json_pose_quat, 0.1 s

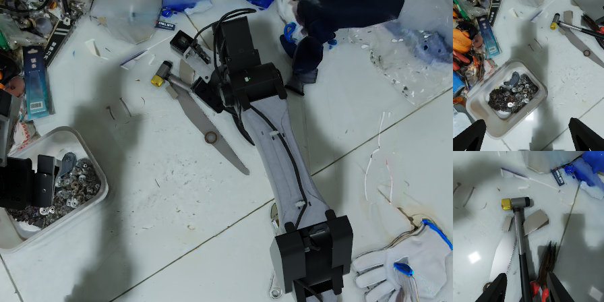R 514 47 117, 34 43 -84, 86 -50 9, 44. L 280 273 299, 46 0 -89, -2 -100 -1, 92. Camera 188 -31 887, 24 3 -97, 12 -99 0
{"right": {"position": [0.514, 0.047, 0.117], "rotation": [0.101, -0.824, -0.490, -0.266], "gripper": 0.044}, "left": {"position": [0.280, 0.273, 0.299], "rotation": [0.004, -0.971, 0.010, -0.237], "gripper": 0.092}}

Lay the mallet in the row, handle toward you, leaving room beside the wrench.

{"right": {"position": [0.516, 0.060, 0.088], "rotation": [0.134, -0.790, -0.544, -0.251], "gripper": 0.043}}
